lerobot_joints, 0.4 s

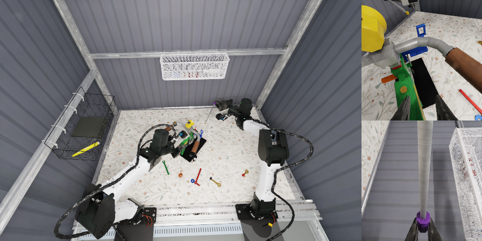R joints 1 122 84 34 -49 -92, 572 -166 228, 64 77 -3, 3 2 100, 13. L joints -31 73 48 -7 21 22, 300 53 198, 50 -71 -50, -85 -50 -14, 34. Camera -118 74 898, 64 -1 -77, -3 -100 -1
{"right_j1.pos": 1.4, "right_j2.pos": 122.3, "right_j3.pos": 84.3, "right_j4.pos": 34.3, "right_j5.pos": -48.8, "right_j6.pos": -92.2, "right_grip.pos": 14, "left_j1.pos": -31.1, "left_j2.pos": 73.4, "left_j3.pos": 48.1, "left_j4.pos": -7.0, "left_j5.pos": 20.8, "left_j6.pos": 21.5, "left_grip.pos": 36}

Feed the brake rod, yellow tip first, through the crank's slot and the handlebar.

{"right_j1.pos": 2.5, "right_j2.pos": 122.5, "right_j3.pos": 81.1, "right_j4.pos": 40.3, "right_j5.pos": -49.5, "right_j6.pos": -92.5, "right_grip.pos": 0, "left_j1.pos": -31.1, "left_j2.pos": 73.4, "left_j3.pos": 48.1, "left_j4.pos": -7.0, "left_j5.pos": 20.8, "left_j6.pos": 21.5, "left_grip.pos": 37}
